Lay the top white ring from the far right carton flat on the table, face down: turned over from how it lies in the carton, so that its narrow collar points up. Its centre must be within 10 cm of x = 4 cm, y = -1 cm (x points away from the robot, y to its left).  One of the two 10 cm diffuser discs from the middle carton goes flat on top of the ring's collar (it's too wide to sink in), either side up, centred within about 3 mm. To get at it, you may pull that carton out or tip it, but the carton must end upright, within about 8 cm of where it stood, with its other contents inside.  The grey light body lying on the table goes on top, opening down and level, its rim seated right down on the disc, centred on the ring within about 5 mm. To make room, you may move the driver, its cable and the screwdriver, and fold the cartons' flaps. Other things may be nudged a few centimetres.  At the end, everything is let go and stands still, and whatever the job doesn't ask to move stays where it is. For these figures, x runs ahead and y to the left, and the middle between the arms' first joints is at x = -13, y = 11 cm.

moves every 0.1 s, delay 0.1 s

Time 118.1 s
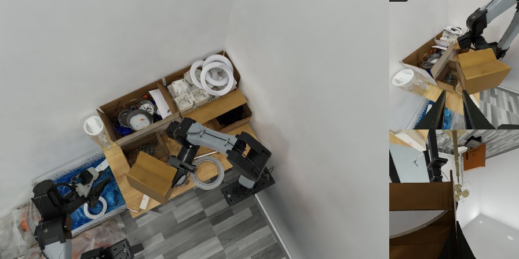C573 R479771279456519412589493454002 L429755288562544565573498432031

R498496500497502502499
R499496500496502501499
R500495499496502501499
R499496499496502501499
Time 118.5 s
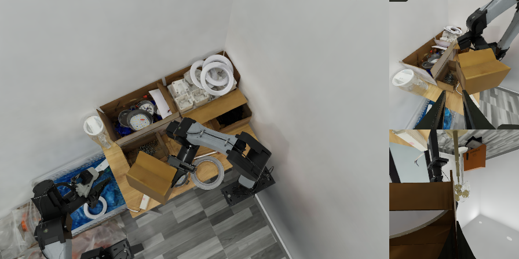C573 R479772279456519412589494454002 L429755288562544565573498432031

R506498504503499503499
R512500508510496506499
R515504513518492510499
R514507515524489514499
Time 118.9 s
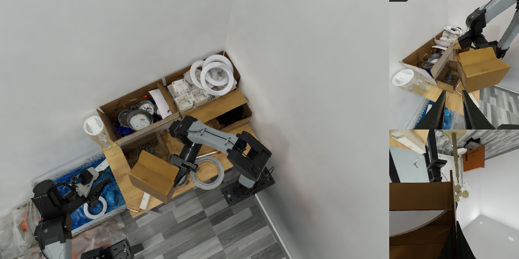C573 R482771281458523413589496456002 L429755288562544565573498432031

R516509515525487514499
R519509514525486513499
R520508515526485512499
R520507515526484512499
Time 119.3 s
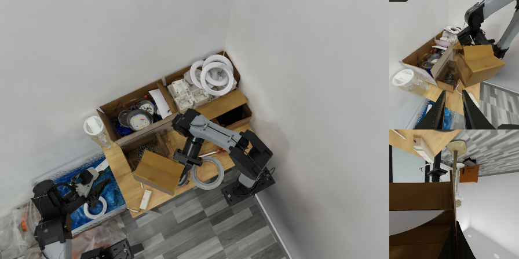C573 R487775285465539415594514467002 L429755288562544565573498432031

R521505515526483512499
R522504515525483511499
R522505515525482510499 L502501501499500501500
R522505515524481509499 L505501501498501501500
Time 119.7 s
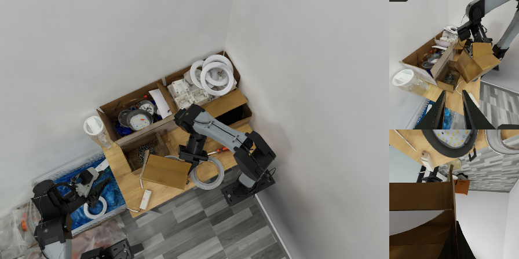C573 R493778290473556422595527487002 L429755288562544565573498432031

R521504514522481508499 L519502505494501501500
R520503514520482507499 L532503509490501501500
R517501512517484506499 L534504511487499501500
R516501512516485506499 L532505513486496502500
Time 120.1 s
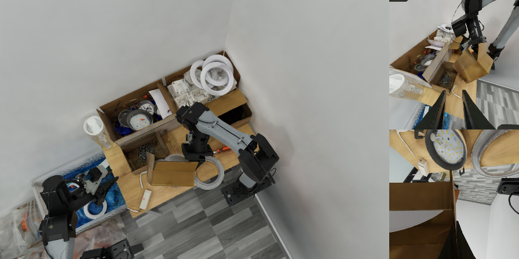C573 R499780293482569430594532508002 L439755289565549558569494427031

R516500511516485505499 L532506515486494503500
R516500512515485505499 L534506515486494504500
R515500512515485504499 L534506516487493504500
R515501512515485504499 L534507516488493505500
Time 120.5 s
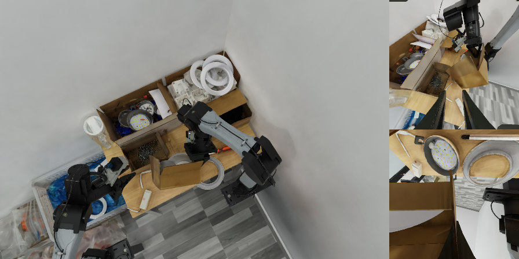C573 R504782297489577438591533525002 L453757293564558549568487428031

R516500512515484503499 L534507515489492505500
R516500513515484503499 L534510514490492506500
R516501513514483502499 L534513512490492506500
R515501513514483502499 L533515512491492506500
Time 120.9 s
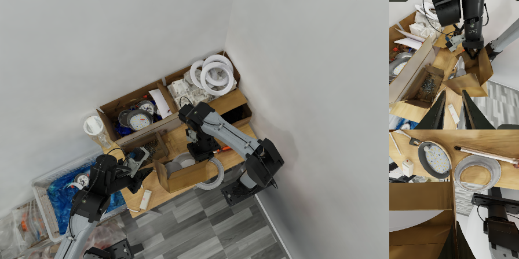C573 R508784300497584447586530541002 L467759297561566544569483430031

R514501513513484502499 L530516510493493506500
R513501512512485501499 L526515509494493505500
R512500510510487501499 L521512508496493505500
R510500508509489501499 L518509507498494504500
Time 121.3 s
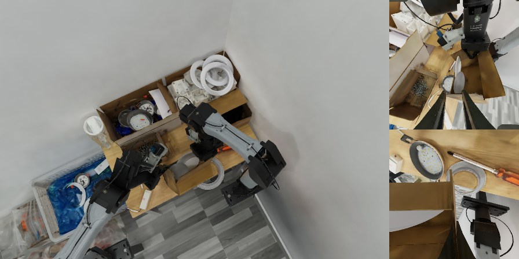C573 R512785303504589455580524555002 L477764299556572540572481433031

R509500507507491501499 L515507506499495503500
R508500505506492501499 L512506506499496503500
R509501505506492500499 L507504505499496502500
R510501505506491499499 L503502503500497502500
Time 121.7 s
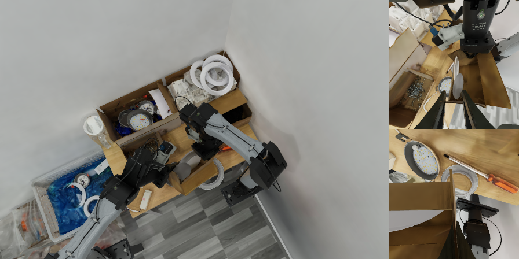C573 R514785305506592461576521562002 L481766300554574539573481434031

R511502505507490499499 L501501502501497501500
R512502505507490499499
R513503504507489498499
R512503503505491498499
